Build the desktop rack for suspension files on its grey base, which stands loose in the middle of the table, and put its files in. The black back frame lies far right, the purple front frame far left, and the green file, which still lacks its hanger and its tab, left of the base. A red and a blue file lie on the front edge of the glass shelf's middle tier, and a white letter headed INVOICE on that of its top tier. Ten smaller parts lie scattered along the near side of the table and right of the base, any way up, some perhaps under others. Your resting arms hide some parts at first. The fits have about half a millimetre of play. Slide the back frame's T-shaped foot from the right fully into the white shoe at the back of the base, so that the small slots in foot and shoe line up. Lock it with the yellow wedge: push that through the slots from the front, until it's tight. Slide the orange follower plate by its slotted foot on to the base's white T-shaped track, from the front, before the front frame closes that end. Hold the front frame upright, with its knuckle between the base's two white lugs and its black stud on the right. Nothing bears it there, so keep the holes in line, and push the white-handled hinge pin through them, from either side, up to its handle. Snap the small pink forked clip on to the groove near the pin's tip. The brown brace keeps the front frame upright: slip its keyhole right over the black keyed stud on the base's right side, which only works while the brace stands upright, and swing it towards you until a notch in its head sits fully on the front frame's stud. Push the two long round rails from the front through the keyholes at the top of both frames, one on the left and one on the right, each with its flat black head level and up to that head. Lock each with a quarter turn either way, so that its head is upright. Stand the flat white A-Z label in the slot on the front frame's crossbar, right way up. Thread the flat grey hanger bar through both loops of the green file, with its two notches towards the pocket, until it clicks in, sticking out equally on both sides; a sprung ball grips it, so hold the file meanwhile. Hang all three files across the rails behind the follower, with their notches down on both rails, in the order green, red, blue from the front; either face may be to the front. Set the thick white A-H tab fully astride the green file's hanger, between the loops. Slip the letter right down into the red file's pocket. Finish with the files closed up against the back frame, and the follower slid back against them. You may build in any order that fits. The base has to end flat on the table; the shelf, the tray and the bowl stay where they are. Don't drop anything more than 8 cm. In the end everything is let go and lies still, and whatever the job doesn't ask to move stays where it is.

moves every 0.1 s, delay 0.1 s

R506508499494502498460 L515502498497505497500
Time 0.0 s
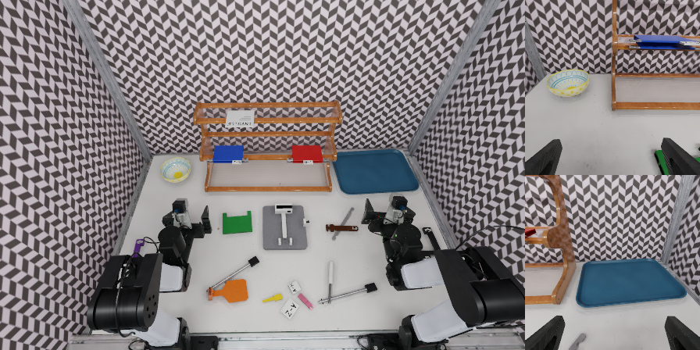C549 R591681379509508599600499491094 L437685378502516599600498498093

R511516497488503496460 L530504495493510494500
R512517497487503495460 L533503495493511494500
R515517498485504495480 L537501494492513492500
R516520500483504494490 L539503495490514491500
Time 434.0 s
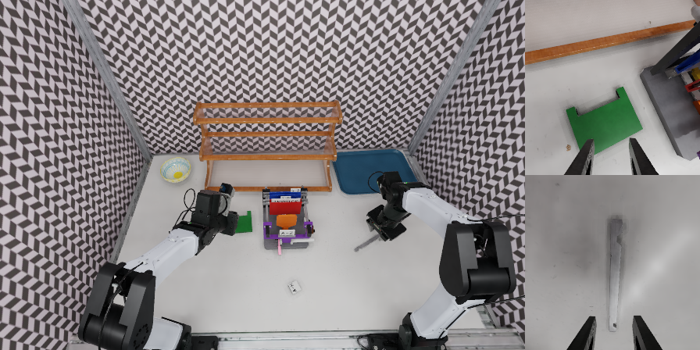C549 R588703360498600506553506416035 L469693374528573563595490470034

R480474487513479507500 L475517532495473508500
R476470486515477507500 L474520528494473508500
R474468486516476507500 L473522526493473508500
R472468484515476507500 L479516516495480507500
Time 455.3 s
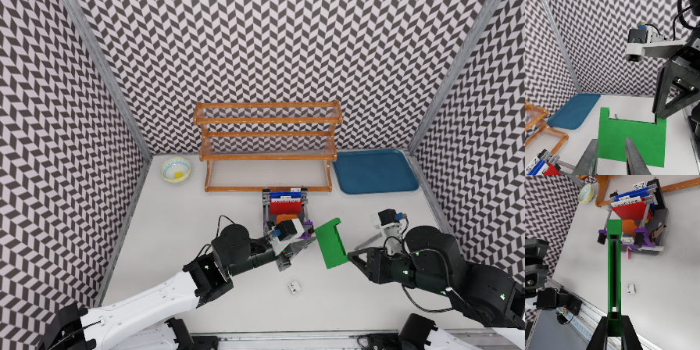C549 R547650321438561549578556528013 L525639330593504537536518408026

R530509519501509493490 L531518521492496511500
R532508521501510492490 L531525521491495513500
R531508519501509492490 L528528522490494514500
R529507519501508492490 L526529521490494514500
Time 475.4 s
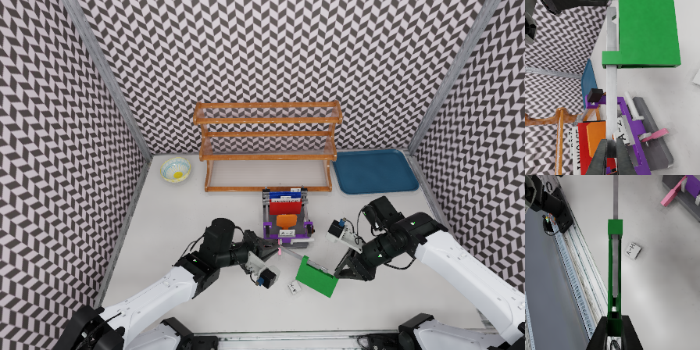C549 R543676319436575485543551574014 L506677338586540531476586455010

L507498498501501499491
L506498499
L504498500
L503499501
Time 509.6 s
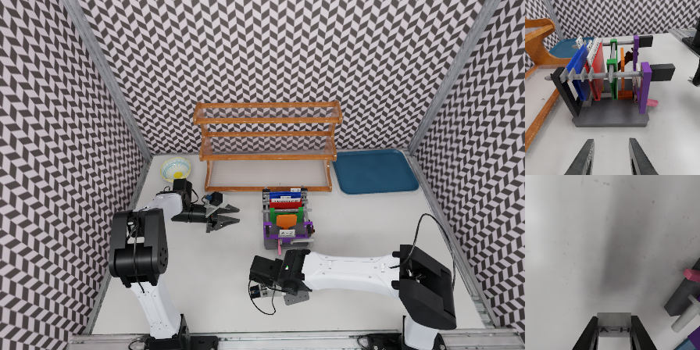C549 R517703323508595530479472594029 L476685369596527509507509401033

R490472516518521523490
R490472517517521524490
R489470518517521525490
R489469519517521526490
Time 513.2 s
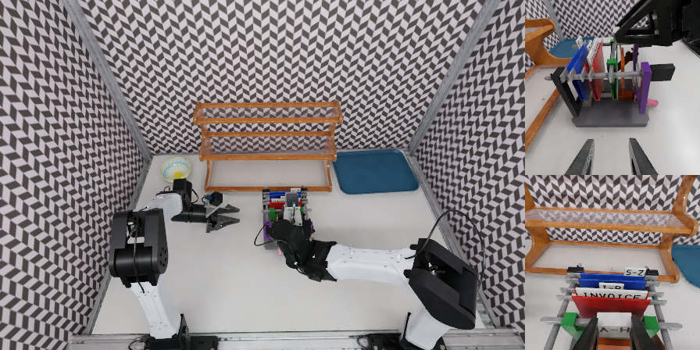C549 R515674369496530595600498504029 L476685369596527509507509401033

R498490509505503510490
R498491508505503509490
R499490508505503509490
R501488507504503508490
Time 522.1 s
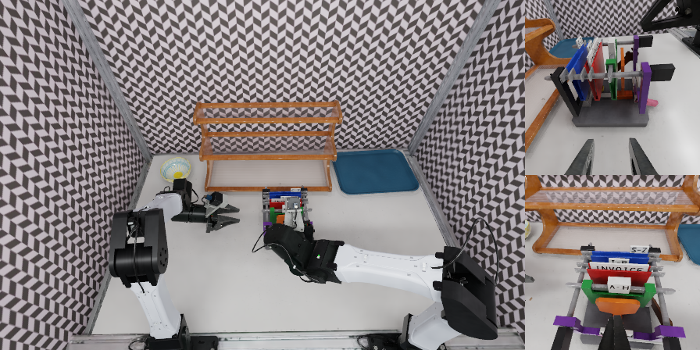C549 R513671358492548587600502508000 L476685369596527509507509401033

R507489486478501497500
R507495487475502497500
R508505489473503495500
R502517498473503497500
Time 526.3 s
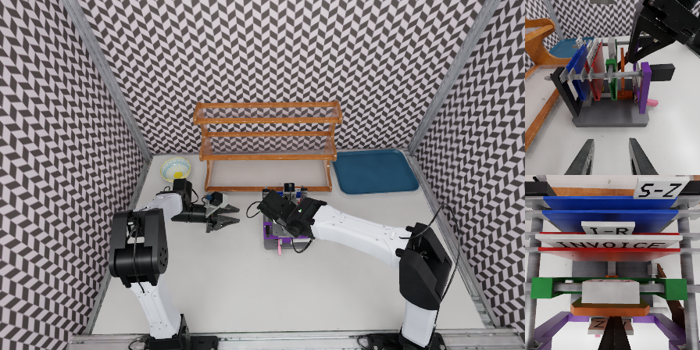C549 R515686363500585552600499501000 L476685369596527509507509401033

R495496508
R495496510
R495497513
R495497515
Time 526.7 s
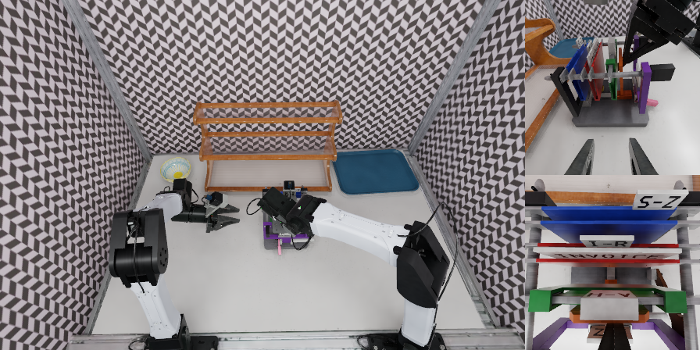C549 R515686365501585553600499501000 L476685369596527509507509401033

R495498514
R494497514
R493497514
R492498513499499503500
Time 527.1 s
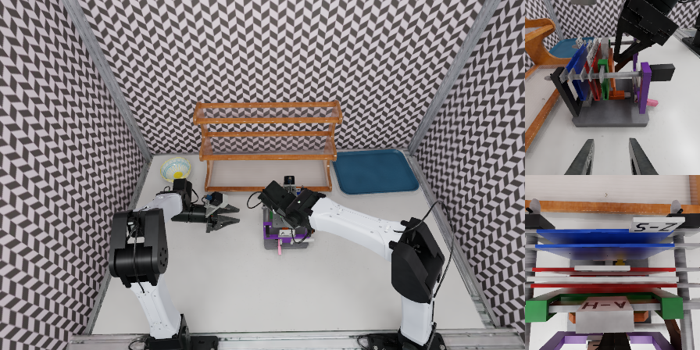C549 R515686370502585553600498500000 L476685369596527509507509401033

R493498511499499503500
R493498509499499503500
R493498508499499503500
R493498507499499503500
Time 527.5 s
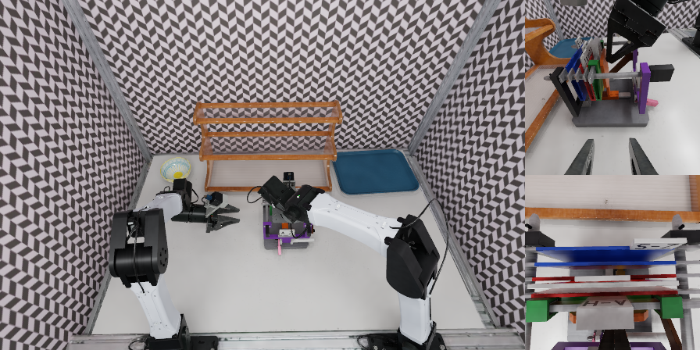C549 R515686373502585553600498500000 L476685369596527509507509401033

R493498507499499503500
R493498506499499503500
R493498506500499503500
R493498506500498503500
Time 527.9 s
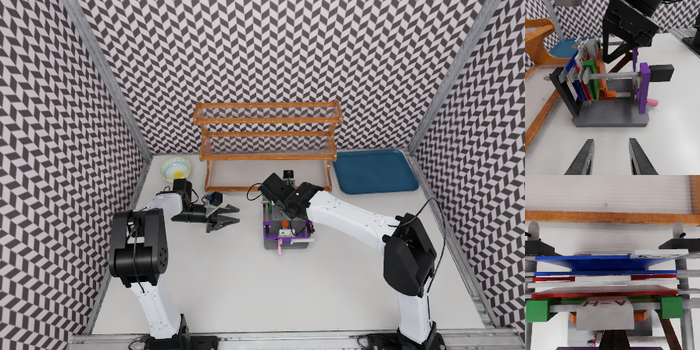C549 R515686375502585553600498500000 L476685369596527509507509401033

R493498505500498503500
R493498505500499503500
R493498505500499504500
R493498504500499504500
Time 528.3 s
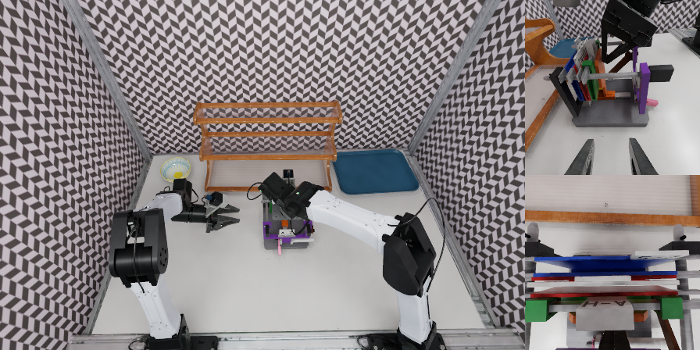C549 R515686375502585553600497501000 L476685369596527509507509401033

R493498504500499504500
R493498504500499504500
R493497504500500503500
R494497503
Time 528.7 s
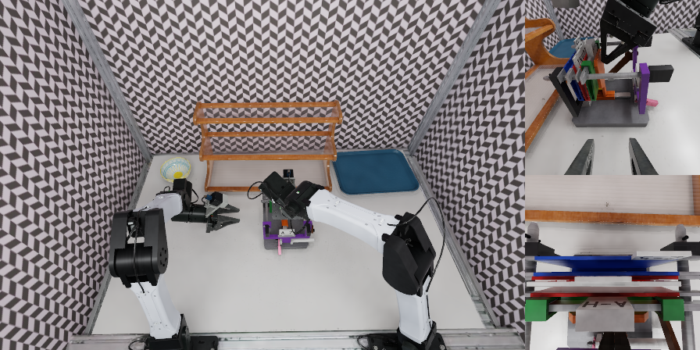C549 R515686376501586552600498501000 L476685369596527509507509401033

R495497503
R497498502
R497498502
R498498502
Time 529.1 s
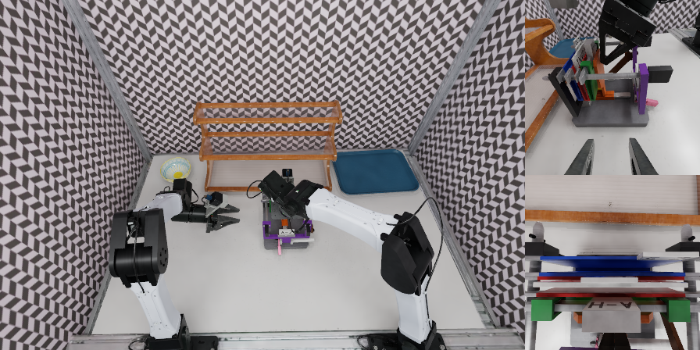C549 R514686376500586551600499501000 L476685369596527509507509401033

R498498502
R498498502
R498498502
R498498502
R498498501
R498498501
R499498501
R499498502
R499498502
R499498501
R499498502
R499498502
R500498502
R499498501
R499499501
R499499498 L497499500500500500507
R499499495500500500500 L494498500500500500507
R500499493 L491497499
R500498492 L489497499
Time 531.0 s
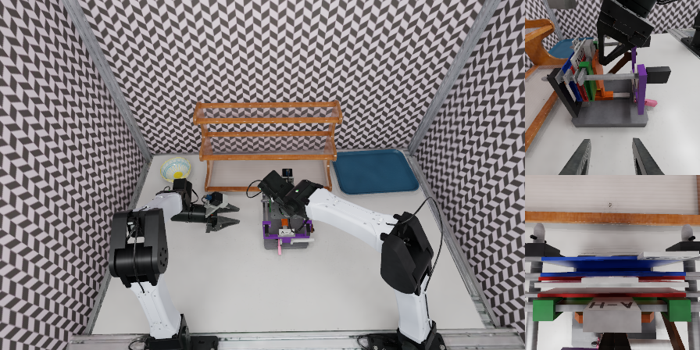C549 R514686376500586551600500501000 L476684369596528509506509401040

R501498490 L487498498
R503499488 L488499497
R506494485 L492499498
R508489482498500497500 L495500497
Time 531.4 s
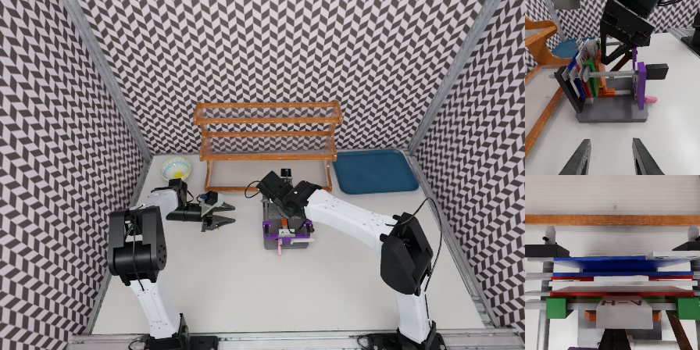C549 R512685376498585553600502500000 L473683369596528509507509401040

R509484478498499497500 L498500498
R510479475497499497500 L498500499
R511476472496499496500 L498500500
R513477471495499495500 L498500500
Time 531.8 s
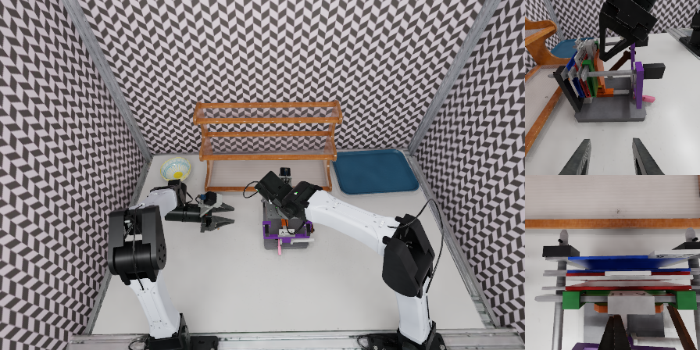C549 R510681375496583555600504500000 L472683368596528508506509401040

R516484459494499494540 L498501500
R518491446493499493540 L498501500
R519497451493499493540
R521501451493500492521
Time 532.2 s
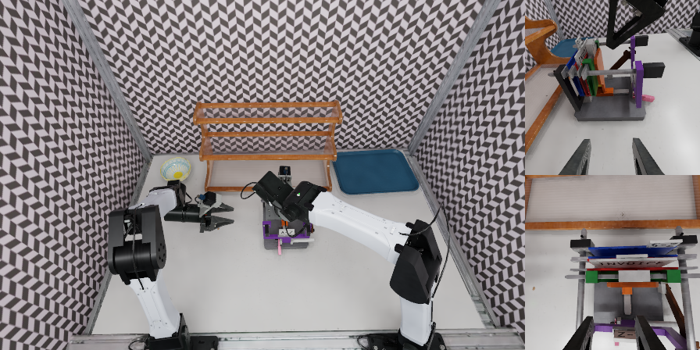C549 R508674369494582557600507501043 L472683368596527509506509401040

R523506456493501491513
R524508455492500490500
R523507461492500491500
R524506466493500491500
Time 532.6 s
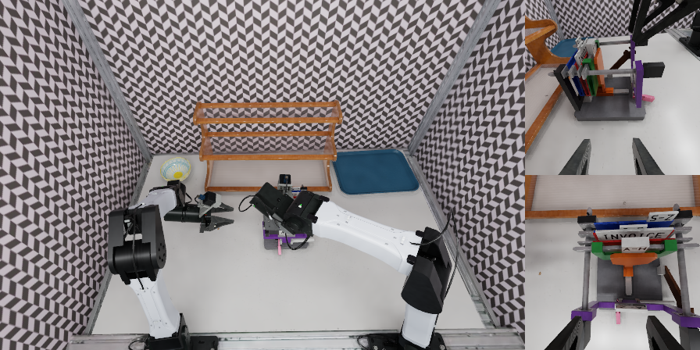C549 R508672360493582556600507501060 L472683368596527509506509401040

R525506468494500491500
R524508467493500490500
R523507468493499491500
R524507470494500491500
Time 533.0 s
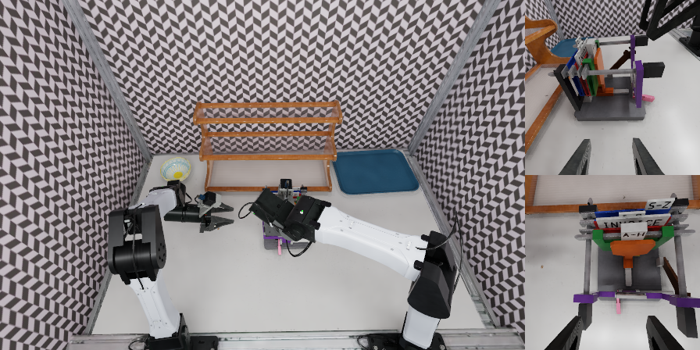C549 R508672356493583556600508501060 L472683368596527509506509401040

R525506472494500491500
R524506472494500490500
R524507472494499490500
R524508475494499490500
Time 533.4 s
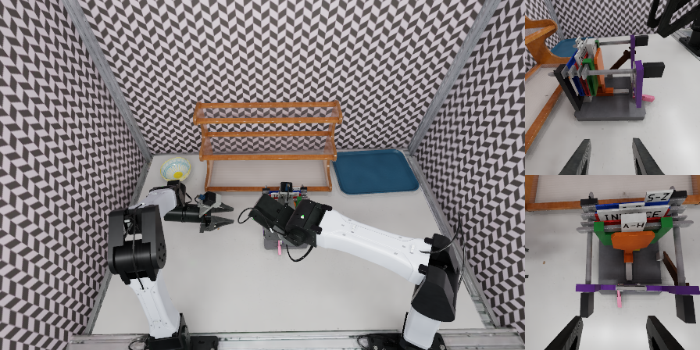C549 R508671353493583556600508500060 L472683368596527509506509401040

R525508478494499490500
R525508481494499490500
R525508481494499490500
R525508481494499490500
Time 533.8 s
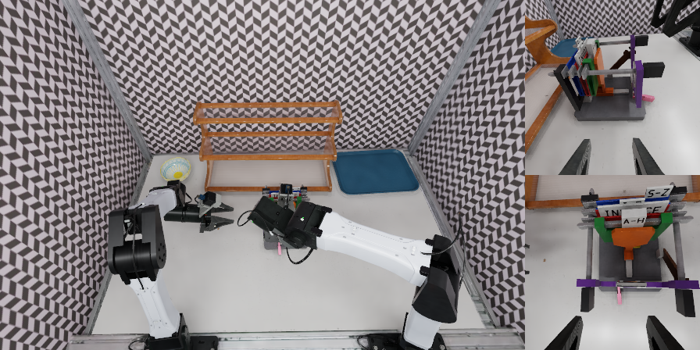C549 R508671351493583556600508500060 L472683368596527509506509401040

R525508481494499490500
R521507484495499491500
R516506488496499493500
R512506492497500494500
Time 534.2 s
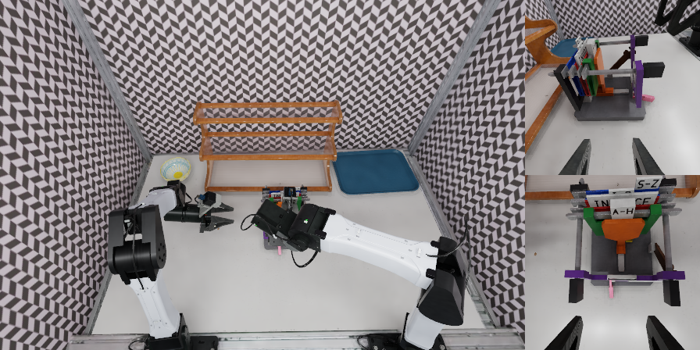C549 R512672348497584553600504501060 L472683368596527509506509401040

R508505495497500496500
R504502498
hold
hold
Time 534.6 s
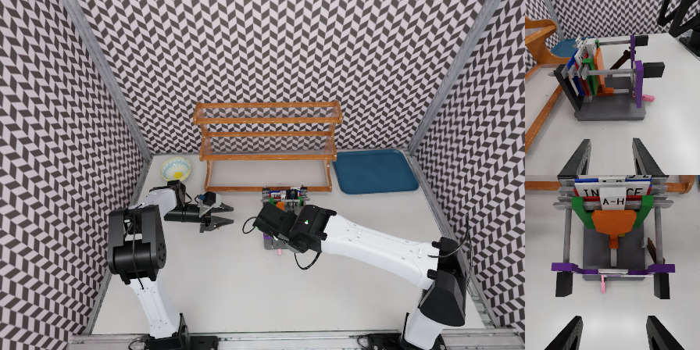C549 R514673347500586552600500501060 L472683368596527509506509401040

hold
R498500501
R498500501
R498500501
R498500501
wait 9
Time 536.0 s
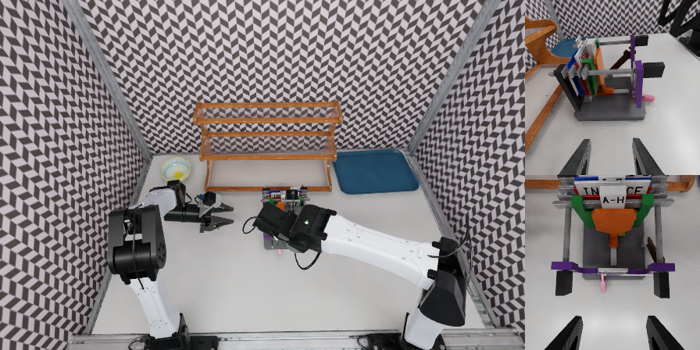C549 R514673347499586551600500501060 L472683368596527509506509401040

hold
hold
hold
hold
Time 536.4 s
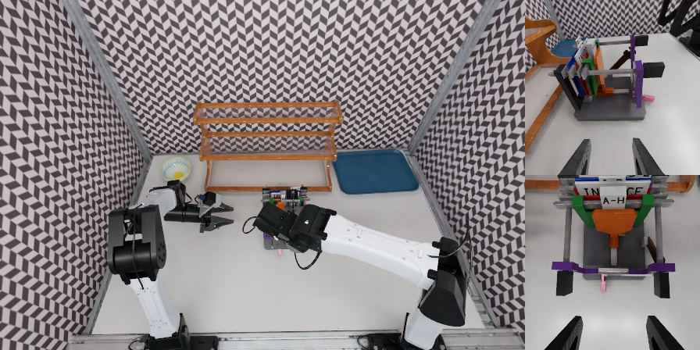C549 R514672347499586551600500501060 L472683368596527509506509401040

done
